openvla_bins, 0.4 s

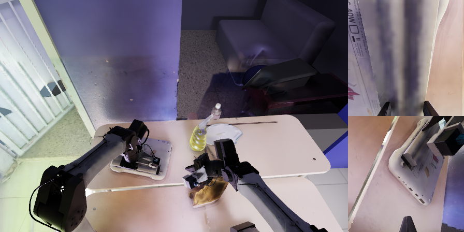R 58 212 730, -75 19 63, -30 -95 -8, 0. L -176 210 799, -6 57 82, -19 80 -57, 36. Camera 800, 2 -68 -73

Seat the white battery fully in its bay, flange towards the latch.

128 128 128 128 128 128 0 129 128 129 127 128 128 85
